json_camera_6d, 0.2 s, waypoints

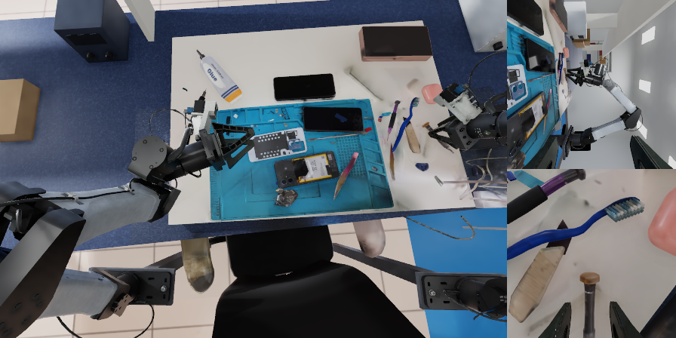R 498 -106 622, -21 -9 97, 77 -62 11, 37. L -10 -63 482, 94 -33 6, -1 -21 -98, 68. Camera 608, -1 -22 -98
{"right": {"position": [0.498, -0.106, 0.622], "rotation": [-0.599, -0.777, -0.194, 0.774, -0.624, 0.109], "gripper": 0.037}, "left": {"position": [-0.010, -0.063, 0.482], "rotation": [-0.338, -0.919, 0.202, -0.011, -0.211, -0.978], "gripper": 0.068}}

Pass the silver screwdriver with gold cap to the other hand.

{"right": {"position": [0.498, -0.100, 0.629], "rotation": [-0.592, -0.785, -0.180, 0.780, -0.615, 0.117], "gripper": 0.036}, "left": {"position": [-0.010, -0.063, 0.482], "rotation": [-0.338, -0.919, 0.203, -0.010, -0.212, -0.977], "gripper": 0.068}}
